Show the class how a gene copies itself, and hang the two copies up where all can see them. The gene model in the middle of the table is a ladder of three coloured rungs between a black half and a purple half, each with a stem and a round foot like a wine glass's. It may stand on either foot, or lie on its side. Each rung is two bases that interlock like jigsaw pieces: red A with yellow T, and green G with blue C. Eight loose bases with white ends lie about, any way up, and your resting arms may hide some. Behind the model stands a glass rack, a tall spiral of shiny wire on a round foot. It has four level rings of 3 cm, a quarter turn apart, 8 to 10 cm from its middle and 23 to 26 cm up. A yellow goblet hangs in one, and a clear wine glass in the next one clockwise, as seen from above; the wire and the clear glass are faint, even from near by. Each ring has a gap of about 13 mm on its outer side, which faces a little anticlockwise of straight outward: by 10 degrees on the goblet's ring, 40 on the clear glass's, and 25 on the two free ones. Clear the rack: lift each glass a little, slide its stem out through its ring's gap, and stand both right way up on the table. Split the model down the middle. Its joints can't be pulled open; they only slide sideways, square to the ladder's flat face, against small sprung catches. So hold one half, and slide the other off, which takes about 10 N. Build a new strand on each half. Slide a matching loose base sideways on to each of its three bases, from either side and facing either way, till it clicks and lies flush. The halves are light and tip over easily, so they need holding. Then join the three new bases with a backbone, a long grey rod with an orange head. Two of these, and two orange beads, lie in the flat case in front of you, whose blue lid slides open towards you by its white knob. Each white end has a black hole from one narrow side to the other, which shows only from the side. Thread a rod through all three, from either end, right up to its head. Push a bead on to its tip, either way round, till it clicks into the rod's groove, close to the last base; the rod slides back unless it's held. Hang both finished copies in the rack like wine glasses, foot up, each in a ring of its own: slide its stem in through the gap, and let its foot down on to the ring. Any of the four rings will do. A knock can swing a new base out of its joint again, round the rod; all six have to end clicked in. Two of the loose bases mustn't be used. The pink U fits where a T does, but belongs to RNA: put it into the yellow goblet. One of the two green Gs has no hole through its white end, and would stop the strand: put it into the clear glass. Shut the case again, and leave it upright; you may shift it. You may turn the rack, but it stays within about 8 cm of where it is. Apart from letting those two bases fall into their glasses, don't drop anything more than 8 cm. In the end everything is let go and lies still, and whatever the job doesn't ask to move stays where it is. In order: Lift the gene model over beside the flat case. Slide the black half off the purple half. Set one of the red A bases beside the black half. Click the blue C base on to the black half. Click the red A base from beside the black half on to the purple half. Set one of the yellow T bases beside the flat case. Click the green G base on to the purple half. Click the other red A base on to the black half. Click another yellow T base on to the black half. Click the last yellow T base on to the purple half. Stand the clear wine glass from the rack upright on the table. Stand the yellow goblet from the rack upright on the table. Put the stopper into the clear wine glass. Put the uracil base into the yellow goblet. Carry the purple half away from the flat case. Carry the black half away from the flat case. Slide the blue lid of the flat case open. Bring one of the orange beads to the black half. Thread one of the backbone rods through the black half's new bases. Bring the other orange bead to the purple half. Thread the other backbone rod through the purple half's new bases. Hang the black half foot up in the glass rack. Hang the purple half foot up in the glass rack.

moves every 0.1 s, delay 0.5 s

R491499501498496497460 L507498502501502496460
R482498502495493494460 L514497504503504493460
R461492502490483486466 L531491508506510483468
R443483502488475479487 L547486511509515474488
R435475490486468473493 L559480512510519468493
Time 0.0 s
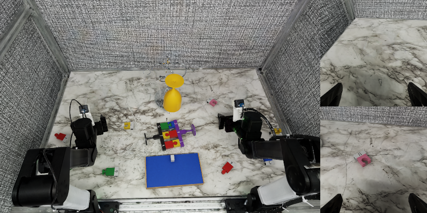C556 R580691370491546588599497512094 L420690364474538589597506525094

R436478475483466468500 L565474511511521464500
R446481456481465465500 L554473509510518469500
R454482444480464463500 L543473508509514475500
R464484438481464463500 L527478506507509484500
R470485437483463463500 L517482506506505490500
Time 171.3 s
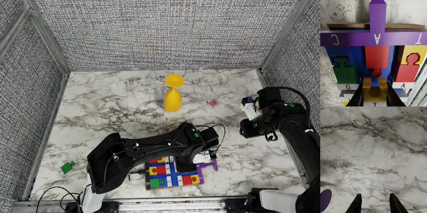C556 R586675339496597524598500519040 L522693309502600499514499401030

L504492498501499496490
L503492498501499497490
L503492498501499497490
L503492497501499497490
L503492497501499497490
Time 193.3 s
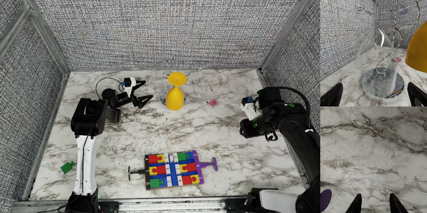C556 R586675339496597524598500519040 L486682401591486539539498408093

L517500506
L512501507
L506502506
L506502505
L507502505
L508501504
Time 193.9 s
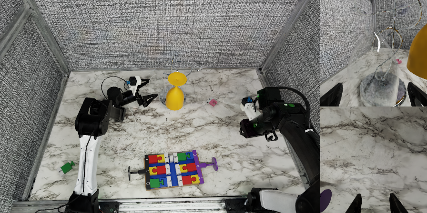C556 R586675339496597524598500519040 L492681402592485537538501407093

L507501503
L506501502
L506500503
L506500503
L505500502
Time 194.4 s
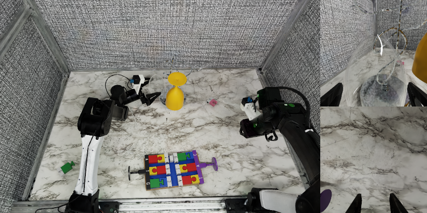C556 R586675339496597524598500519040 L496681404591485538539501408093

L503501501
L501502501
hold
hold
hold
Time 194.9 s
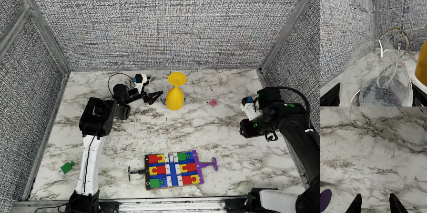C556 R586675339496597524598500519040 L498680405591485538539501408093

hold
L500499500501501500477
L500499499501501500477
L500500499500501500488
L500500498500501500492
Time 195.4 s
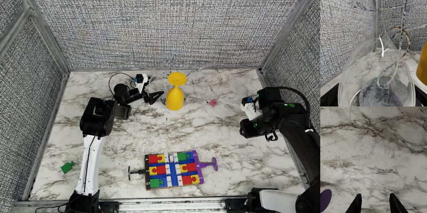C556 R586675339496597524598500519040 L499681406591486539539501408093

L500500499500501500492
L500500499500501500492
L500497499
L499494500
L498491500
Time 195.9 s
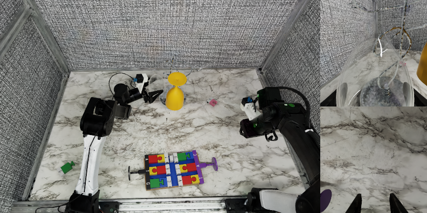C556 R586675339496597524598500519040 L499681406591485539539501408080

L496488500
L494488497
L492489494
L489489491
L487489489
L485489489
L485489489
L486488489
L486488489
L486487487
L486486487
L486485488
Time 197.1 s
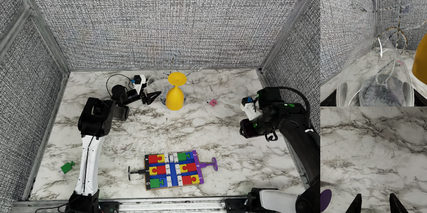C556 R586675339496597524598500519040 L495681403591486539539501408080

L488484491
L489483492
L490482492
L490481491
L489481492
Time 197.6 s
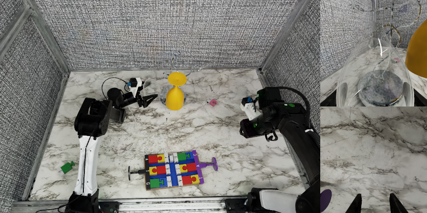C556 R586675339496597524598500519040 L491682400591487538539500408080

L491480494503500499490
L493480496503500499490
L496479496503500499490
L497479497504500499490
L496479497504499499490
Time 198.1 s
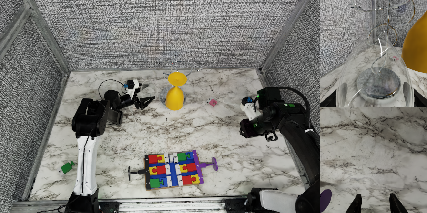C556 R586675339496597524598500519040 L489683398592487538538499408080

L496479497504499499490
L497480498504499499490
L497485500504500499490
L498494500
hold
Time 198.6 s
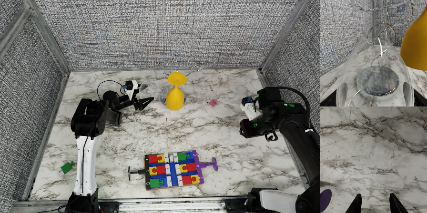C556 R586675339496597524598500519040 L488683397592487538538499408080

L500503501
L501503501
L501503501
L501503501
L501503501
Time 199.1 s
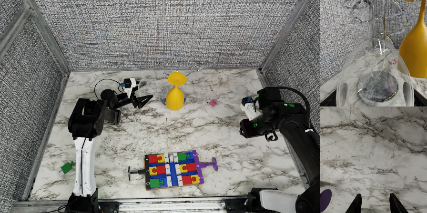C556 R586675339496597524598500519040 L487677396592485537538503408080

L501503501
L501503501
L501503501
L501503500
L501504500
L500504500
L500504500
L500504500
L500504500
L500503500
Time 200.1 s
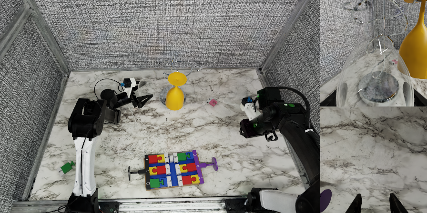C556 R586675339496597524598500519040 L487677396592484537538503408080

L500503500
hold
hold
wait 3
R497503507503498496540 L496495506499494501490
R493507515506497492540 L491491513499488502490
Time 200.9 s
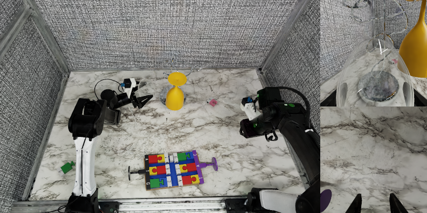C556 R586675339496597524598500519040 L487678396592485537538502408080

R480512531515494484536 L478483524498475506490
R471515545523494478515 L466470533499463510490
R458510552533495476508 L452464533500456518490
R452501556541499477500 L442468531500452524490
R444488546548502484500 L433488517495453530490
R440477537552505491500 L428506505490455535490
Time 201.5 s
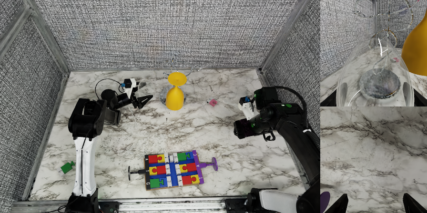C556 R583677341500596528597493524085 L485681398589489545545498411080

R440468518554508501500 L424518488485459539490
R440462505554509508500 L422519475483462542490
R444460499550511516500 L422517460482467545490
R448458499546512521500 L423515450480470546490
R453461513540513525500 L425514441478475547490
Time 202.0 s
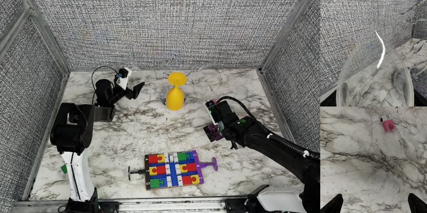C556 R561684351515579560586460532093 L471670406560506580579511440080

R455465524536513527500 L426512434476478546490
R459471533532513529500 L430509427475481546490
R458471535530511530500 L432506423474483545490
R466475530528510530500 L437501421472486543490
R474481525526509529500 L440497420471488542490
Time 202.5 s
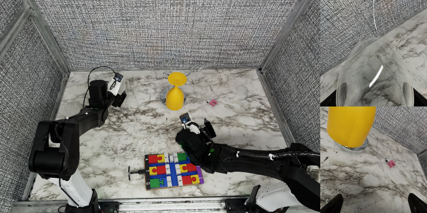C556 R532677349510535593589455508093 L443676394506546589583547470080

R485486516522508524500 L445493432470491542490
R493488510517507520500 L449492443468493543490
R500485505512506515500 L457491467465496544490
R503485502508504511500 L463487486464498544490
R504489501505503507500 L469482503463500544490
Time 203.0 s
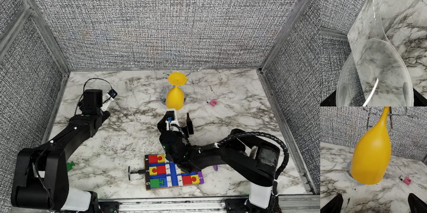C556 R515677361513509599597480489093 L422678368463563568557573463080

R504495501503502504500 L473479508463501543490
R503497501502502503500 L479477509461502543490
R503498501502502502500 L482475510460502542490
R502499501 L487475511459501542490
L490475512458501542490
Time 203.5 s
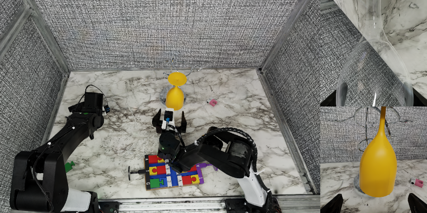C556 R513675363517498599599497483093 L408678358430560540521570432080

L494480510463500538490
L496484507467500533490
L497491501477499524490
L499497498485499517490
L499500497492499511490
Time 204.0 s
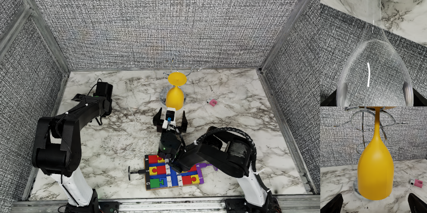C556 R514674363519497598598499481093 L402676367410538520492533406080

L500503497495500508490
L500506496496500505490
L500509495496500504490
L500510495495500503490
L500511495495500502490
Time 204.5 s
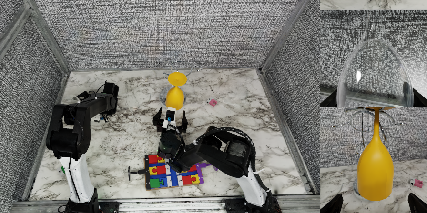C556 R514674363519497598598500481093 L401676369403519514487505401080

L500511494495500502490
L500511494495500501490
L500511494494500501490
L500511494494500500490
L500511494494500500490
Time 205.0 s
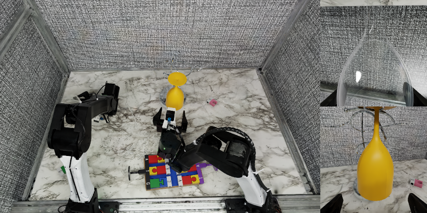C556 R514674363519497598598500481093 L401676370402515514487505401080

L500510495495500499490
L500510495495500499490
L500509496495501499490
L500509497494501498490
L500509497495501498490
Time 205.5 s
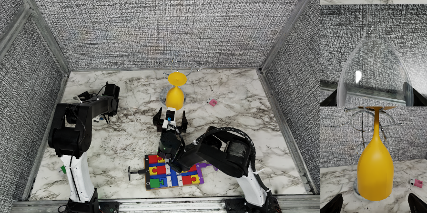C556 R514674363519497598598500481093 L401676370402513513487505401080

L500509498495501497490
L500509498495501497490
L500508498495501497515
L500508498495501497515
L500507498496501498511
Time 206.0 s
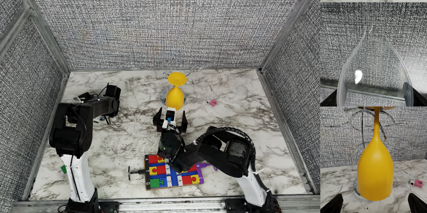C556 R514674363519497598598500481093 L402676369401510513487505401080

L499492501
L499483503506499504500
L499482503507499504500
R500500502 L500482502507499504500
R501500505 L500483502506499504500
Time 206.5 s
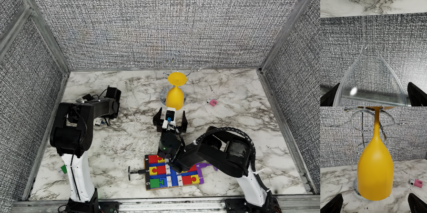C556 R514674363519497598598499481093 L402683368403519514485497401093

R502500511 L505483501506500503500
R503499516 L510484501506501503500
R502499516 L516486501506503502500
R500500513 L521489500505504502500
R498501507 L527490498504506501500
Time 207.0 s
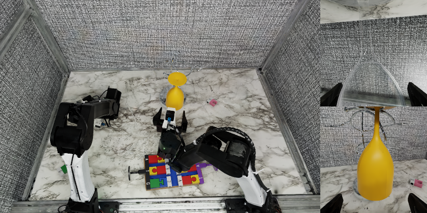C556 R514674364519497598598499481093 L402682368402517514485497401093

R496501503 L531490497504507501500
R496501500 L534494493504508498500
R497500500 L536498491504508495500
R497500500 L529506486509504484500
R497500500 L523513483514499473500
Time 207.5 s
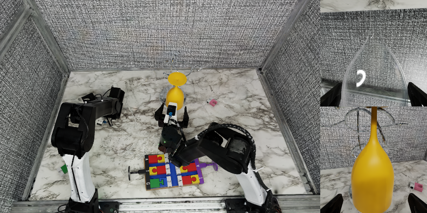C556 R516674369521497598598498479093 L407677369403513518482503402093

R498500500 L518520478518492462500
L518524476520488455500
L524528474520485451500
L530530473519483449500
L536530470517480449500
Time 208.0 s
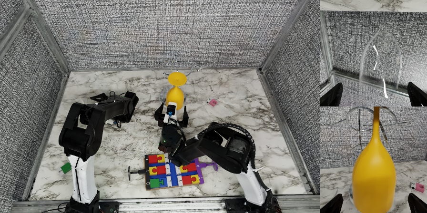C556 R515674369520497598598498480093 L420676367406518529473514405093

L540531468514478448500
L534525466512474449500
L527520463510471450500
L515511462509468452500
L504505462508465453500
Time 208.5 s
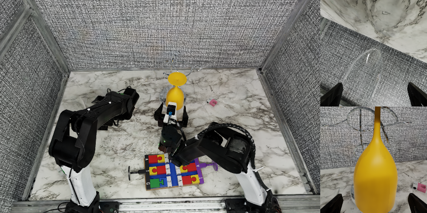C556 R515674369519497598598499481093 L427680361422557528505549413093

L502500463508464454500
L506497464509465454500
L514495467509468454500
L518493469509469455500
L520494477507476461500
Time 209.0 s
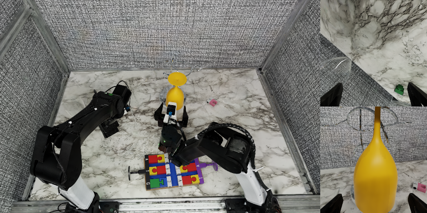C556 R515674369519497598598499481093 L433682351452584523554550432093

L521497483505482468500
L521502490501490477500
L518505495499495484500
L515505498498498489500
L512506498498499492500
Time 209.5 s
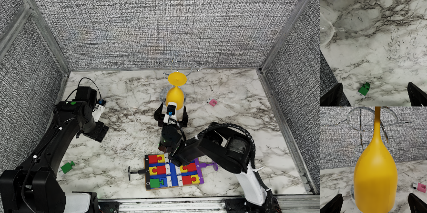C556 R515674369519497598598499481093 L429676338488595528595519476093

L510505498498499493500
L509505498498499493500
L508504499498500494500
L505504499498500496500
L503503499
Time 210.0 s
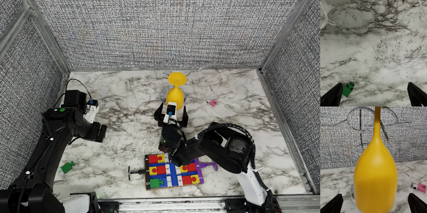C556 R515674369519497598598499481093 L432675336499595530599506484093

L501503499
L500502499
hold
hold
hold
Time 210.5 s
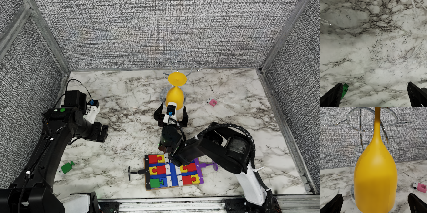C556 R515674369519497598598499481093 L434676336505596529599500485093

hold
R502499506500500501500
R503499513501500502500
R504499517
R502498518
R500498517
R497499515
R496500511
R497501510
